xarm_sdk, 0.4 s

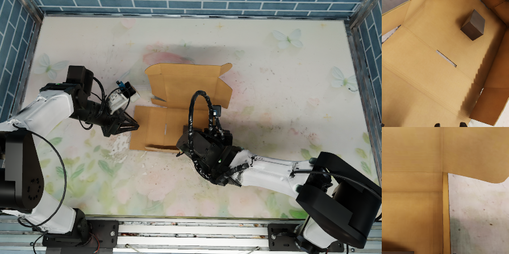R 297 -55 48, 76 -6 -65, -5 -100 3, 7. L 298 177 71, 2 -72 -69, -77 -45 45, 15. Camera 0 9 839, 36 0 -93, 2 -100 0
right.set_servo_cartesian([296.9, -55.2, 48.2, 176.9, -49.6, -0.3])
right.set_gripper_position(60)
left.set_servo_cartesian([297.9, 177.1, 70.7, 147.1, -34.2, -39.8])
left.set_gripper_position(137)

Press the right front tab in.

right.set_gripper_position(14)
left.set_servo_cartesian([343.5, 195.2, 96.4, 136.7, -26.6, -17.3])
left.set_gripper_position(59)
